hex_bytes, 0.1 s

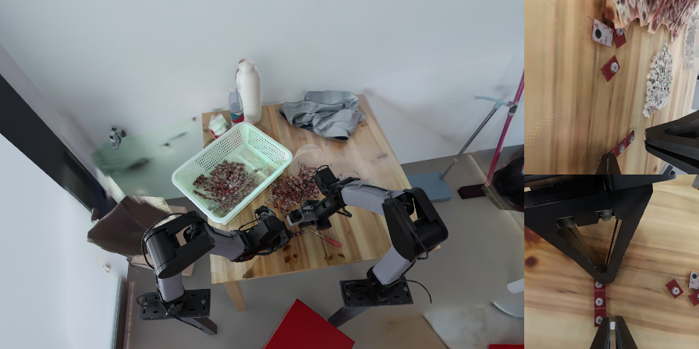R 120 945 409, -54 83 -14, -33 -5 94, 6. L 75 962 387, 64 65 42, 63 -75 21, 0. Camera 976, -2 84 55, 100 2 0

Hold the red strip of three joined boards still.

8008087FC7F88017FBF97800800800800800800FFF
